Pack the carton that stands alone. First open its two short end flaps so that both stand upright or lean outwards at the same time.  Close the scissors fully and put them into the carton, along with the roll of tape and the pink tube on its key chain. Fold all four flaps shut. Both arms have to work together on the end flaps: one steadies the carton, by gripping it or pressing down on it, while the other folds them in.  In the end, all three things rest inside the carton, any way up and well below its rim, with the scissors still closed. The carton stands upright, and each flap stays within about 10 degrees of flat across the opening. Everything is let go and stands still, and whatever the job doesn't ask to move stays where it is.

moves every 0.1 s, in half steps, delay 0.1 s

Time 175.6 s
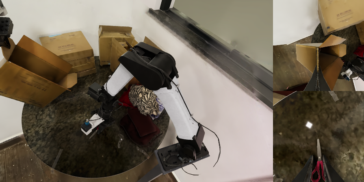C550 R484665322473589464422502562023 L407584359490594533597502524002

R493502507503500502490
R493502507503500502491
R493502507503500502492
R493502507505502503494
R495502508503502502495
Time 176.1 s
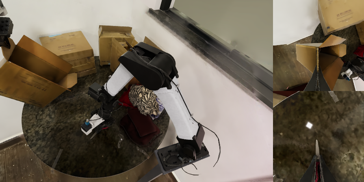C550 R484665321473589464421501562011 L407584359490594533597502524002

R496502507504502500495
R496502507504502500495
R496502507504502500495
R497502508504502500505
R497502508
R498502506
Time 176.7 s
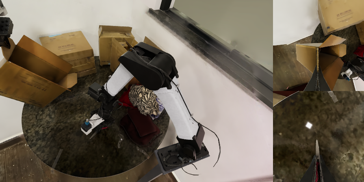C550 R484665322473589464421501562010 L407584359490594533597502524002

R498502506
R498502506
R498502506
R498502506
R498502506
R505474515
R510446521
R510446521
R513422525
R509400523501502503500
R506408516
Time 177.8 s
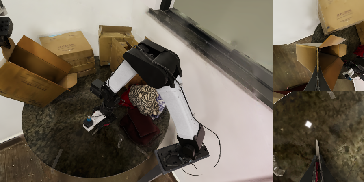C550 R486660326473590466422501563010 L407584359490594533597502524002

R502400527498508503500
R502400534499514502500
R500396538499518502500
R497386546500524504500
R498382548498528503500
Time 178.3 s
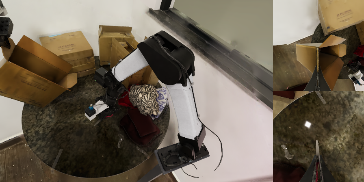C550 R488648333470590469427500568010 L407584359490594533597502524002

R500382549496532502500
R499406532497524501500
R501406529497524501500
R501402532497526501500
R501388543496530502500
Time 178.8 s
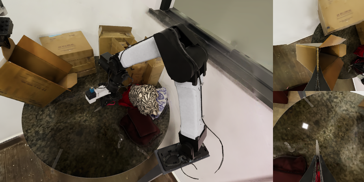C550 R488637341467590473437500578010 L407584359490594533597502524002

R499400535500524504500
R501398536500526504500
R504398531498526503500
R502386542498530503500
R501398529500524504500
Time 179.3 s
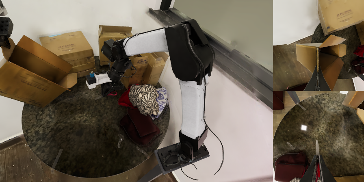C550 R489625351463590478450501587010 L407584359490594533597502524002

R504394531500526504500 L523498498
R507394530499528502500 L545498496
R505382541499530502500 L565498494
R505400529500524504500 L554492496
R509404527498526503500 L551484494504496500499
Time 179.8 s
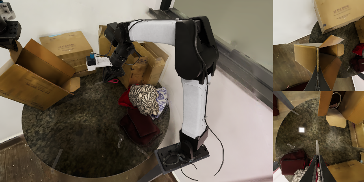C550 R489613359460590485462499593010 L414586358492595531598502522002

R512408522494528501500 L547484489503494502499
R509390534496530502500 L553482487503494502499
R506410525498524503500 L543482485503494502499
R508448505496516500500 L551480483503494502499
R510482485490510496500 L551476480503494502499
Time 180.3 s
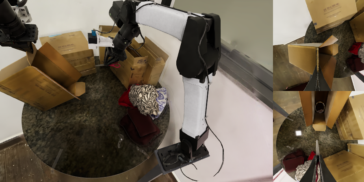C550 R490598368456590493477496597010 L425587359492594532598502521002

R507486485492506497500 L554474478503494502499
R503484488494506501500 L542474479
R500484488494504501500 L531474482503494502499
R499482490 L521472482503494502499
R500482493 L521472482503494502499
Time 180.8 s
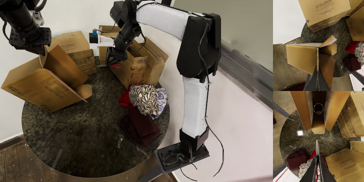C550 R491599367458591491479500598010 L434588358491595531598502522002

R497482498 L525472483
R496482500 L521472485
R494484501 L517472487503496502499
R496488500 L515470488505496503499
R497490498 L516472489505496503499
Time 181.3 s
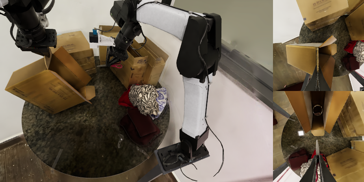C550 R491598366458590491480501598010 L439588357491595531597502522002

R497492498 L515474491506496502499
R498492499 L509474494506498502499
R500494500 L502474494506498502499
R500494500 L499474494506498502499
R500494500 L499474494506498502499
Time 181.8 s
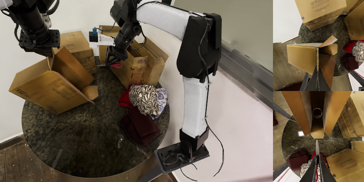C550 R491597366457590490480501598010 L441588356491595531597502523002

R500496500 L499474494506498502499
L499474494
L499474494
L499478497
L500484500
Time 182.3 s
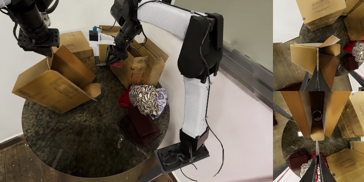C550 R491596366457590491480500598010 L441585356490594532597503523002

L499492502
hold
hold
hold
hold
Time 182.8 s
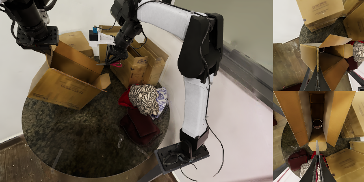C550 R491596366457590491480500598010 L441584356490594533597502523002

hold
hold
hold
hold
hold
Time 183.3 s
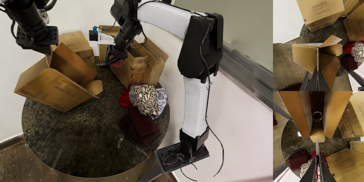C550 R491596366457590491480500598010 L441584356489594533597503524002

hold
hold
hold
hold
hold
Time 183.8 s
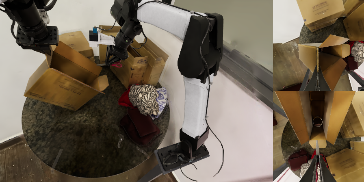C550 R491597366457590491480500598010 L441584356489594533597503524002

hold
hold
hold
hold
hold
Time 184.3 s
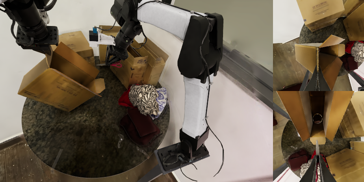C550 R491597366457590491480500598010 L441584356489594533597503524002

hold
hold
hold
hold
hold
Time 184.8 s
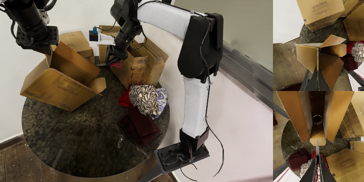C550 R491597366457590491480500598010 L441584356489594533597503524002

hold
R482524495
R462546493
R453556489
R442566491
R440578498
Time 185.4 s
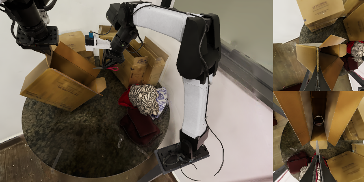C550 R485601363456589490478499597010 L441584356489594533597503524002

R447582502
R445586501500506496500
R445584501502506497500
R447578502502506497500
R453574503502504497500
